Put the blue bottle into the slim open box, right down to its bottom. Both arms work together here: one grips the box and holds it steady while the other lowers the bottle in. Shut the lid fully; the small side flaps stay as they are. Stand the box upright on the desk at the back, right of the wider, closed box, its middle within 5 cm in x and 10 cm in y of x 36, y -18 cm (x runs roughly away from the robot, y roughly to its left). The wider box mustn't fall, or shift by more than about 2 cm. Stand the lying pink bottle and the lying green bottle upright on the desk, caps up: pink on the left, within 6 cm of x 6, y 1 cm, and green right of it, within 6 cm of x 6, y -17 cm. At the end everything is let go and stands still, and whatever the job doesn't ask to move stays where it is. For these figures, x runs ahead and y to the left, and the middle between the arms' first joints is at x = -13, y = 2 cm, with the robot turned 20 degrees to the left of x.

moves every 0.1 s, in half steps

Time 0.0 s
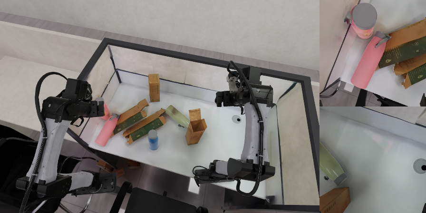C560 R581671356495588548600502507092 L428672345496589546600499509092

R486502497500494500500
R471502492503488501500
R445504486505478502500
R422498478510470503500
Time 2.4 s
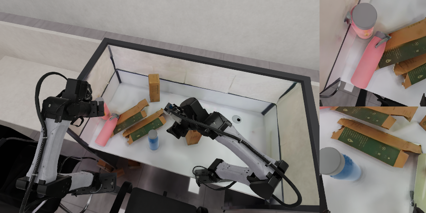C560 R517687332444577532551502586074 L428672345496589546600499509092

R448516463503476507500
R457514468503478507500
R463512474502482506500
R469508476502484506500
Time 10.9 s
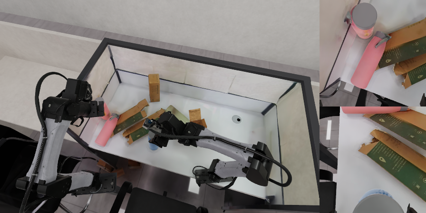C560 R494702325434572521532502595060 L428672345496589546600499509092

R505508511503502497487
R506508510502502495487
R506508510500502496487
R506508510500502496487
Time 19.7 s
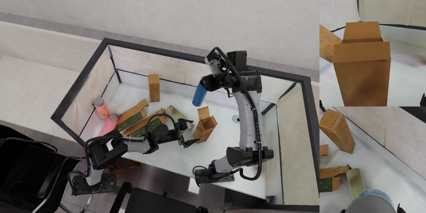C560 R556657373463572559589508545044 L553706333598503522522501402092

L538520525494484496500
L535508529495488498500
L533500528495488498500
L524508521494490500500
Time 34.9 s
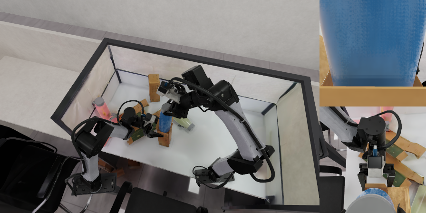C560 R511654335433573515529507595044 L512707334594499467467497406061

R494520507503508490490
R495520504503508490490
R496518502503506492490
R496516500503506492490
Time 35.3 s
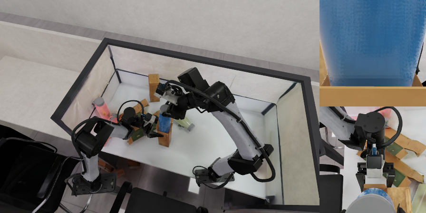C560 R509657335435575516530506595044 L512707334594499467467497406061

R495514498504506494490
R495514498504506494490
R496516500504506494490
R497512499504506494490
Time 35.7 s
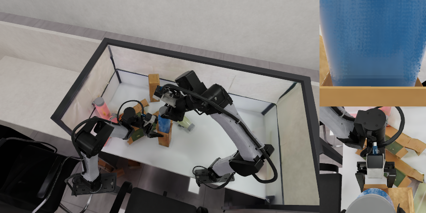C560 R508659334437576517531504595043 L512707334594499467467497406061

R498514501503504497490
R500516500
R501514502
R503514501
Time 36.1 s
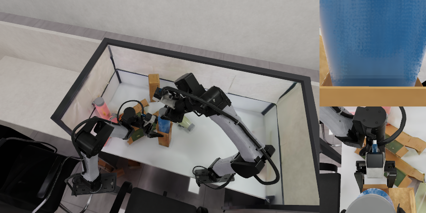C560 R508662334437576517531504595043 L512707334594499467467497406061

R503516501
R503514501502504499490
R503514501
R503514501500504500490
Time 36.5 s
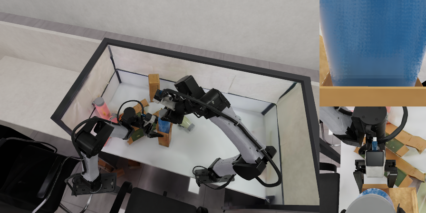C560 R508664334437576518531504595043 L512707334594499467467497406061

R503514501
R503514501
R503516501
R502514499
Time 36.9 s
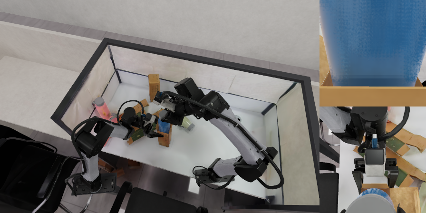C560 R508667334437575518531504595043 L512707334594499466466497406061

R502514499
R502514499
R502514499
R502516499
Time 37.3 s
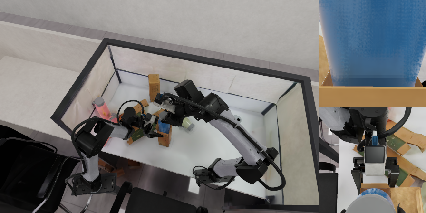C560 R508670334437575518531504595043 L512707334594499466466497406061

R502516499
R502516499
R502516499
R502516499
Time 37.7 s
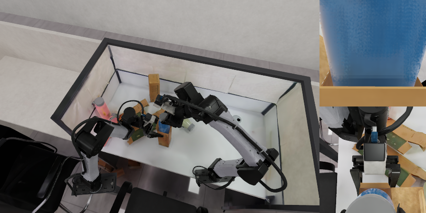C560 R509672334437575518531504595043 L512707334594499466466497406061

R502514499
R502516499
R502516499
R503516501
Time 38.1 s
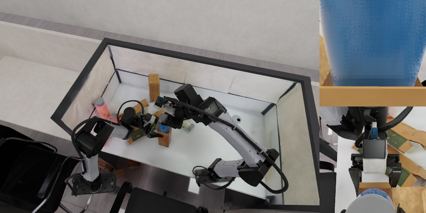C560 R509675334437575518531504595043 L512707334594499466466497406061

R503516501
R503516501
R503514501
R502516499
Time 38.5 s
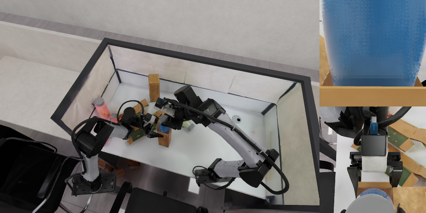C560 R509677334437575518531504595043 L512707333594499466466497406061

R502516499
R503516501
R503516501
R502518499
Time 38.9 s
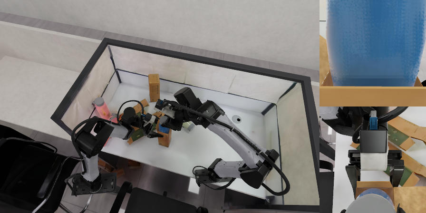C560 R509680334437575518531504595043 L512707334594499466466497406061

R502516499
R502516499
R502516499
R502516499
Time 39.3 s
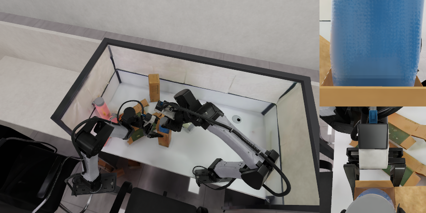C560 R509683334437575518531504595043 L512707334594499466466497406061

R502516499
R502518499
R502516499
R502516499
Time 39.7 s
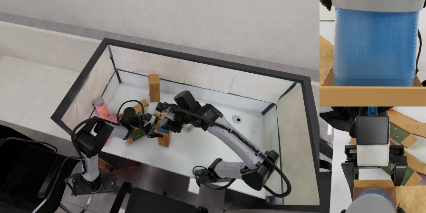C560 R509685334437575518532504595043 L512707334594499466466497406061

R502518499
R502518499
R502518499
R504518498
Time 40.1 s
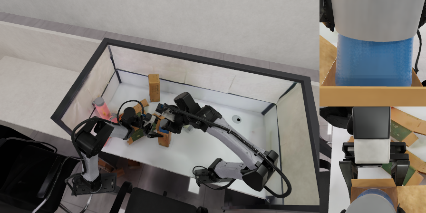C560 R509688334436575518532504595043 L512707334594499466466497406061

R504516498
R502518499
R502522499
R502524499
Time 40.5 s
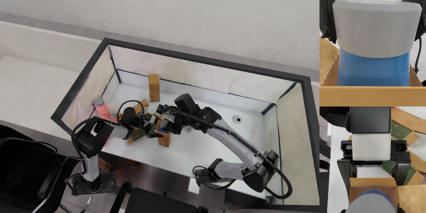C560 R509690334436575518532504595043 L512707334594499466466497406061

R502524499
R504522498
R504520498
R504518498
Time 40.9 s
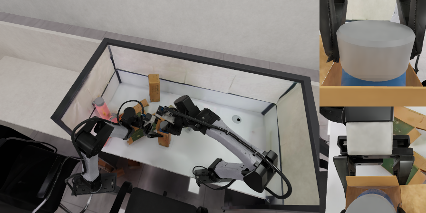C560 R509693334436575518532504595043 L512707334594499466466497406061

R504518498
R504518498
R504518498
R504516498
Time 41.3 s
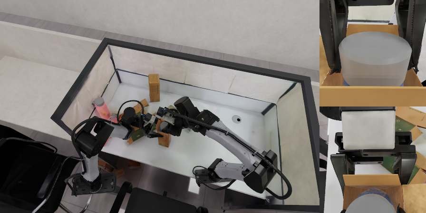C560 R509695334436575518532504595043 L512707334594499466466497406061

R502512499
R502508499
R502506499
R502506499
R502506499
R504506498
R504506500
R504504500
R504504500
R503504501
R502504499
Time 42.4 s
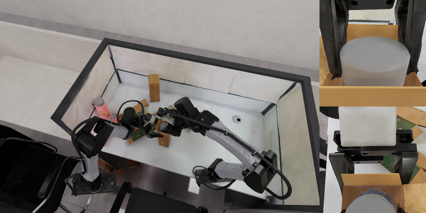C560 R509696334436575518532504595043 L512707334594499466466497406061

R503504501
R504504500
R504504500
R504504500
R504504500
R503504501
R503504501
R504504500
R504504500
R503504501
R503504501
R504504500
R504504500
R503504501
R503504501499502498514
R504504500499502498512
R504504500499502498507
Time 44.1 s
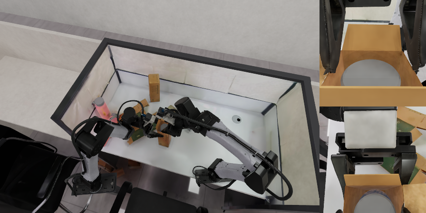C560 R509695334435574519532504595053 L512707334594499466466497406061

R503510501
R503512501
R503510503
R505512502
R503500503
R503490503
R502460504498502494512
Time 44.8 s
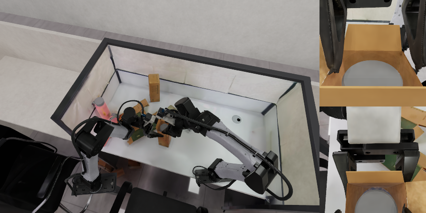C560 R510695332437576517532506595057 L512707334594499466466497406061

R499430507500502496512
R485408517506502493524
R481406516506502487519
R486430536507502484517
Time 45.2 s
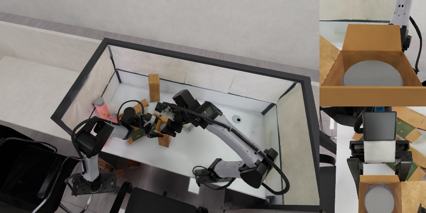C560 R509683333440579515531506595086 L512707334594499466466497406061

R497450557507502486508
R512486573506502489500
R520512582508502493500
R519540563507500495500
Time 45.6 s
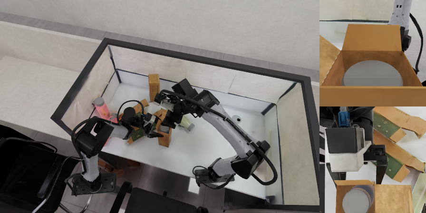C560 R511681343444581517534503594091 L512707334594499466466497406061

R510556546506496498500
R507572517
R504572500
R498544484
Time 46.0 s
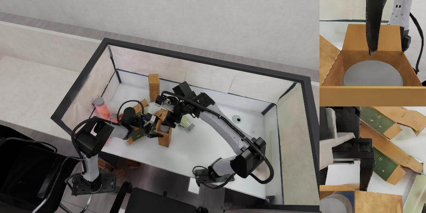C560 R512692346445582517532502595091 L512707334594499466466497406061

R496516474
R492486469
R486474465
R487472462
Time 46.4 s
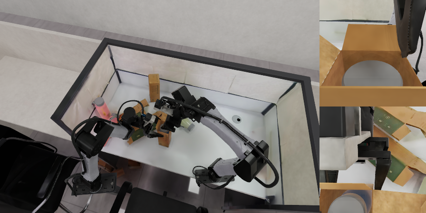C560 R510692341444581516530502595091 L512707334594499466466497406061

R488472464500506496500
R488468464500508494500
R486466465501508493500
R484466466504508494500
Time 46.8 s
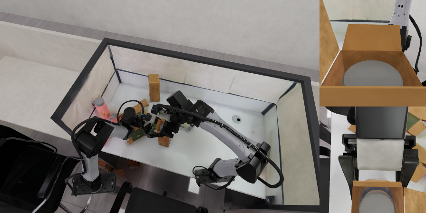C560 R508690332447584512529504596091 L512707334594499466466497406061

R483470464504508494500
R484482466503510492500
R485492467503510492500
R489506474503510492500
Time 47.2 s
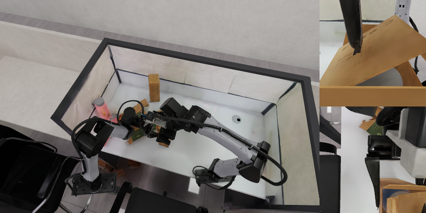C560 R504690324450586511528504596091 L512707334594499466466497406061

R494518479503510492500
R501530487503510492500
R502538495504508494500
R504534500505508496500
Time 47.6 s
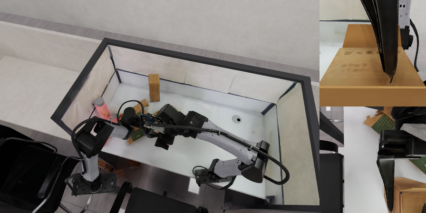C560 R503694321451586512530504595091 L512707334594499466466497406061

R504530500505506496500
R504526500501506493500
R504526500501506491500
R504526500498506490500
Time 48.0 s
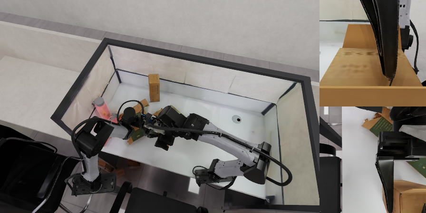C560 R503694321449585515530502595091 L512707334594499466466497406061

R504526500498504490500
R505512502498504490500
R505500502498504490500
R504472505498504490500
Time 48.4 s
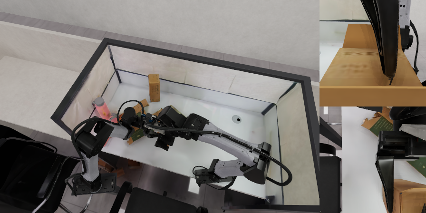C560 R504694321451586514530502595091 L512707334594499466466497406061

R499442509500504494500
R493436514504504498500
R490440517505504502500
R495464515504504500500
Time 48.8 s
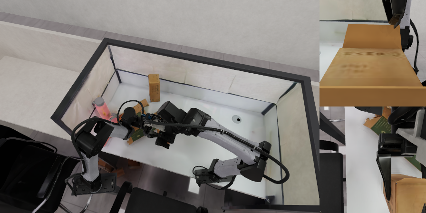C560 R504686321452587513530503595091 L512707334594499466466497406061

R494482513504504498500
R496490510
R496490510
R496488512
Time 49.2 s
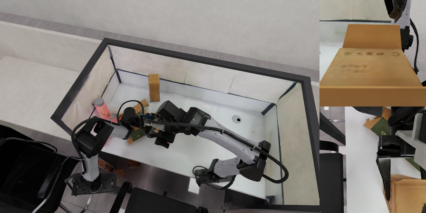C560 R504686321453587513530503595091 L512707334594499466466497406061

R496488512
R496490512
R497490510
R497490510
R498490512
R498490512504504498500
R498490512
R497490510
R497490510
R498490512
R498490512
R497490510
R497490510
R498490512
R498490512
R497490510
R497490510
R498490512
R498490512504504498500
R497490510
R501478513504506498500
R504464516504508498500
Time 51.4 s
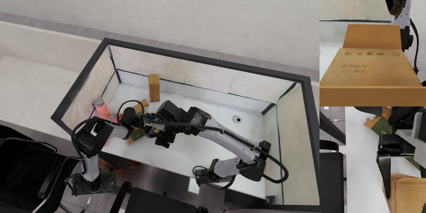C560 R504684320453588512530503595091 L512707334594499466466497406061

R511438521504510498500
R518420527504512498500
R514426529504512500500
R514426529505512502500
